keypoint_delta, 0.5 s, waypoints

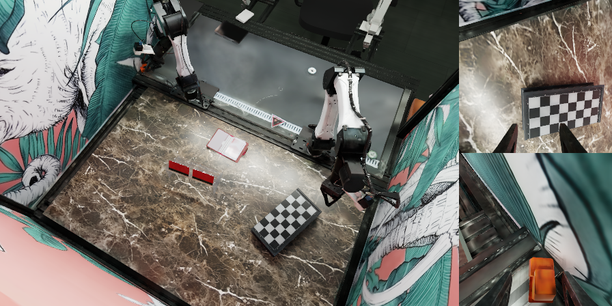R -411 1112 1039, -71 62 -32, -41 0 91, 53. L 341 981 324, -2 92 -39, -74 -28 -62, 45. Camera 1150, 0 89 45, 100 1 0

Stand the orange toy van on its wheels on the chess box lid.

R495514498500499496499500506 L500498500496497495503501499
